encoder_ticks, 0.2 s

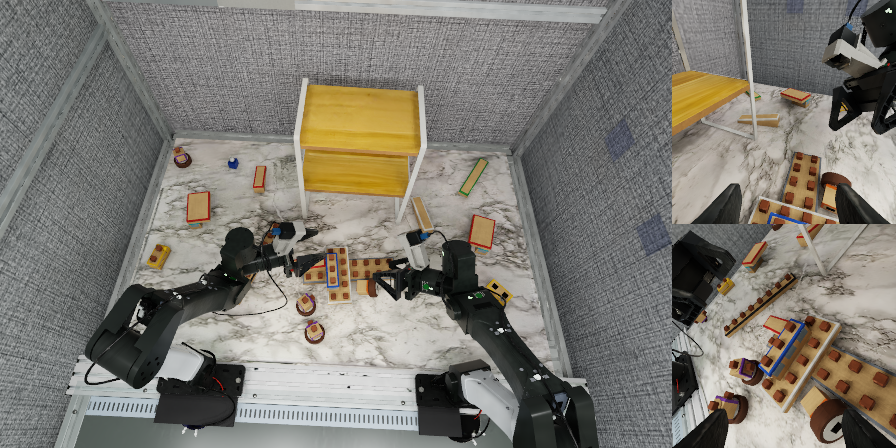R joints 14 61 28 -6 -45 7, 242 -120 150, 36 82 -45, 63 -57 -53, 74. L joints -25 85 27 50 44 3, 286 44 186, 36 -93 -9, -93 -36 4, 61. Camera -91 0 981, 48 0 -88, 4 -100 2
2209,2739,2368,1974,1534,2126,74,1769,3011,2351,2622,2550,2082,61

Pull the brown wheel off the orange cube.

2207,2765,2401,1871,1563,1705,74,1769,3011,2351,2622,2550,2082,61
